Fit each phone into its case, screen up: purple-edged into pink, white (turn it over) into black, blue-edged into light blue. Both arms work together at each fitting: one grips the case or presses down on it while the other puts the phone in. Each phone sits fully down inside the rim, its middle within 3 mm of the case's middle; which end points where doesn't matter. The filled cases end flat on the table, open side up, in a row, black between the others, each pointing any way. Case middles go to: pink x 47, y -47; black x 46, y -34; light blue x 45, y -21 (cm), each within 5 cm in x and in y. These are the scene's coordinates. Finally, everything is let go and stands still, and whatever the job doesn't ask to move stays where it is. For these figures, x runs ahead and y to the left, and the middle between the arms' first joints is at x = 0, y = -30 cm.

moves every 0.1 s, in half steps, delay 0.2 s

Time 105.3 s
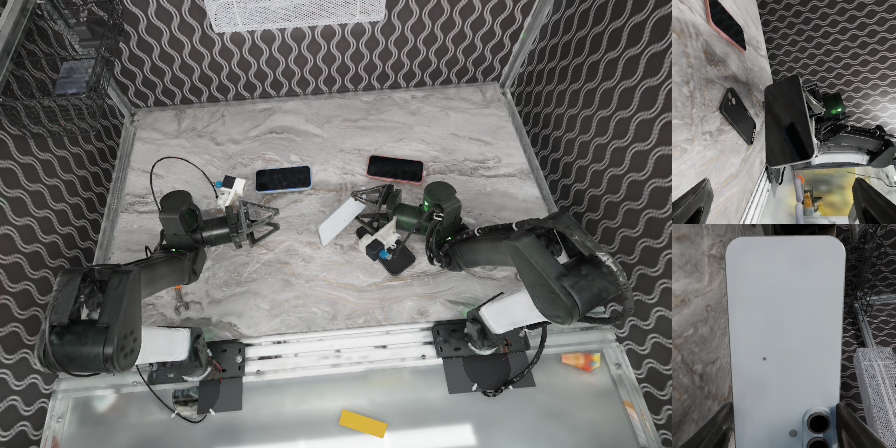C563 R506678353409516537491403520071 L467673343596511525515402484092

R501424508533500516490 L549474463483512485500
R501428508531500516490 L543480481495506490500
R501428510529502516490 L539482493502500494500
R501432510527502516490 L526484500508496497500
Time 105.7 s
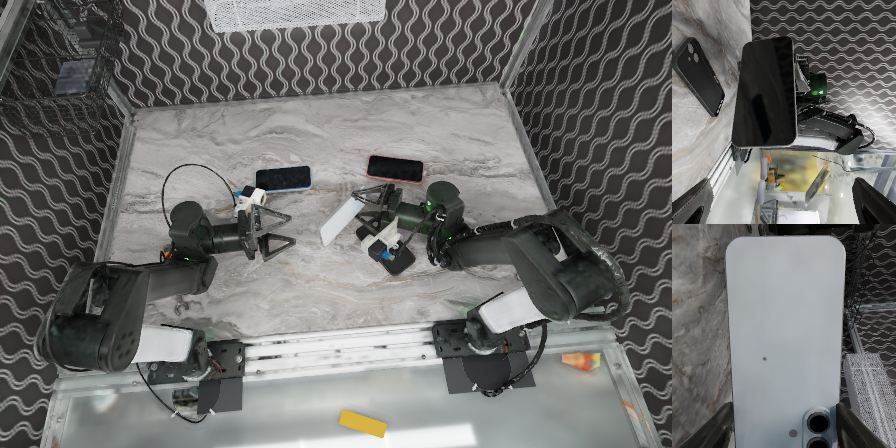C563 R506676353407512534492401514071 L477669333599503511503400505092

R501438510525502514490 L520484503510496497500
R501446508521502512490 L511484509512494497500
R500456506515502509490 L507484509512494497500
R500468506512502507490 L505482508514494497500
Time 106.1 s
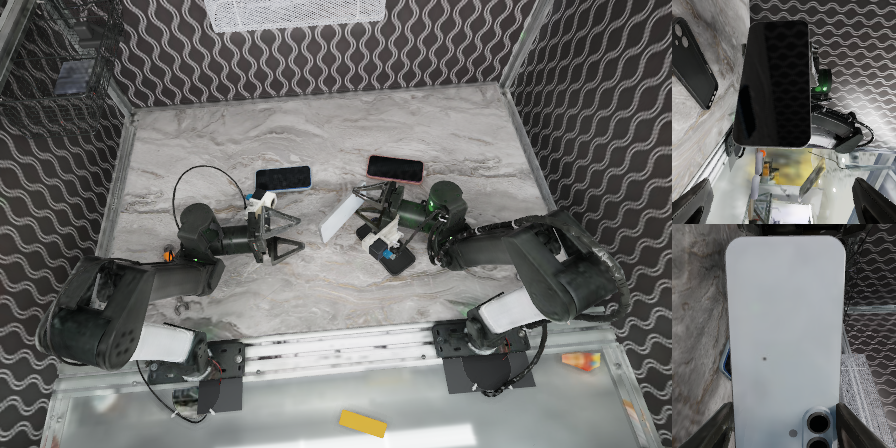C563 R506673353407508535495401509071 L480669332600503508502400508092

R498482506506500504490 L503480508514494497500
R500494504 L504480506514496497500
L506480506514496497500
R500508502 L504480506514496497500
